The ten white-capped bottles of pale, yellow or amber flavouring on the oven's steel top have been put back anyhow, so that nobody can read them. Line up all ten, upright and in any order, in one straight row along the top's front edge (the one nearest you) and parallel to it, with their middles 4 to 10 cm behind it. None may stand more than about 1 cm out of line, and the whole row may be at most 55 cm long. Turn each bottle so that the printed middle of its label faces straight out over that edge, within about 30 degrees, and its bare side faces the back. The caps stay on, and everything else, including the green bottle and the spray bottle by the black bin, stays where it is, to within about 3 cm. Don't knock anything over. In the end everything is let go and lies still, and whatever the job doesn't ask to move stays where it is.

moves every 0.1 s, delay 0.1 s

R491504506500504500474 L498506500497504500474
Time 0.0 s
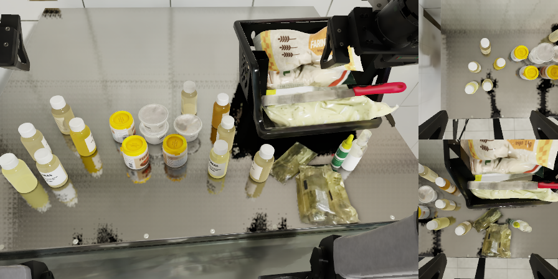C550 R562571350495589545599501510092 L426570337497589546600500507092

R483507512501509500474 L496511499494508500474
R473511520501512500487 L496517499491511500486
R472513526502516500500 L496520497490512499500
R479510526503516500500 L500516496492512498500
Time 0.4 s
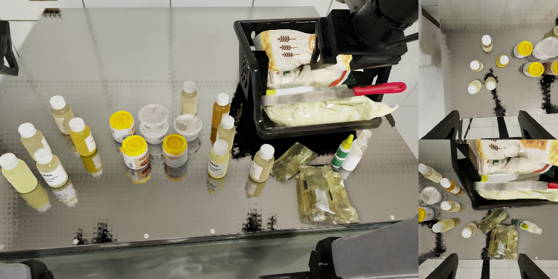C550 R554573353495590544600501508067 L424573337497591541600502502066

R479510527504517499500 L501516494492511497500
R478510528505517499500 L502519494492511497500
R473512530505517499500 L501523494491512497500
R483508523504514500500 L502518494492509497500
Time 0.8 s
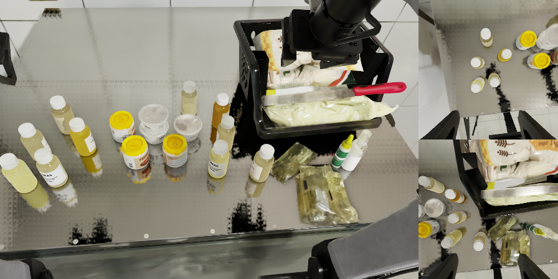C550 R544578359501590544600500498067 L422577337500593536600503494066

R484508524504514499500 L501519494493509497500
R481507525505514499500 L501521494493509497500
R472509528505514499500 L499526494492510497500
R479502524506512500500 L500520497494508497500
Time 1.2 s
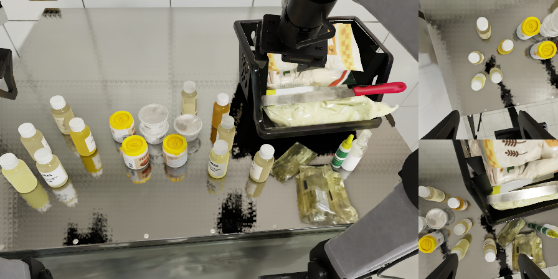C550 R537584365506590542599498489067 L421583336502596529599503486066

R480499526508513500500 L498520498494509497500
R479498527508513500500 L497520499495509498500
R471502530508513500500 L495525499494510499500
R479502524506511500500 L498520499495508499500
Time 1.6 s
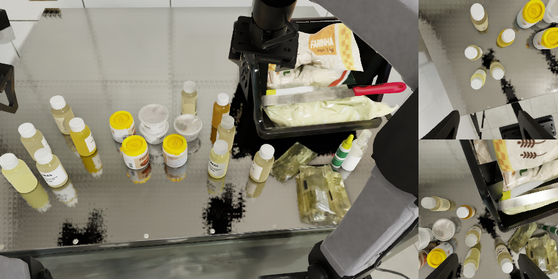C550 R528588371511590543598498480067 L419589335504597522598501479066

R481504523506512500500 L496520500495508499500
R479503524507513499500 L494521499495508500500
R472507528507513499500 L492526497494509501500
R479505521506510499500 L494521497494507500500
